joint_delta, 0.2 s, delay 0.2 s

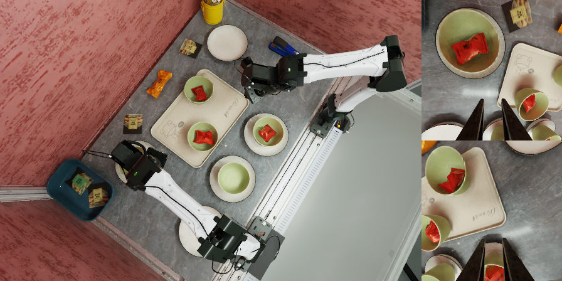R joints 31 91 72 -53 11 53, 317 -150 133, 35 -1 -94, -38 -92 -13, 29. L joints -3 119 110 -68 7 -16, 452 254 141, 21 -14 -97, 18 -97 18, 30. Camera 245 216 930, 11 -16 -98, -83 -56 0

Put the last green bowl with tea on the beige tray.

R621294304448456556501 L613614620577539689501
